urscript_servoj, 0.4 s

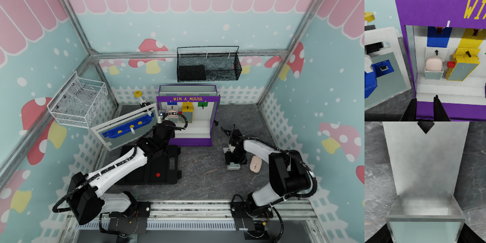R joints 12 91 49 -50 0 11, 238 -257 23, -2 0 -100, 1 -100 0, 66. L joints -43 75 59 -14 -40 -21, 353 130 262, 92 3 -38, 4 -100 1, 22. Camera -126 37 881, 62 1 -78, 0 -100 -1
servoj([0.2015, 1.5814, 0.8626, -0.8705, -0.0046, 0.1859]) # right
rq_move(73) # right
servoj([-0.7510, 1.3023, 1.0349, -0.2453, -0.6975, -0.3589]) # left
rq_move(195) # left

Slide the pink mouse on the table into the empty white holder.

servoj([0.2010, 1.5874, 0.8671, -0.8580, -0.0028, 0.1835]) # right
rq_move(10) # right
servoj([-0.5818, 1.2428, 1.3232, -0.7377, -0.4576, -0.4114]) # left
rq_move(248) # left
